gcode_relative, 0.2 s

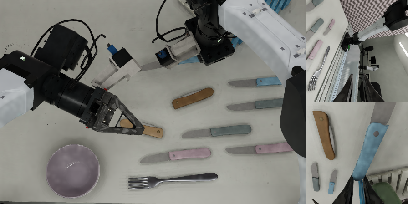R 379 -108 68, 7 -2 -100, 90 43 5, 20. L 174 34 194, -39 -90 -20, -26 -10 96, 20. Camera -2 -3 853, 32 1 -95, 1 -100 -1

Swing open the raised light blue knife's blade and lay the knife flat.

T1 G91 G1 X1.2 Y-0.5 Z-8.7 A0.1 B0.2 C-0.6 S0.0
T2 G91 G1 X-0.1 Y-0.6 Z-1.0 A0.2 B0.2 C0.0 S20.0
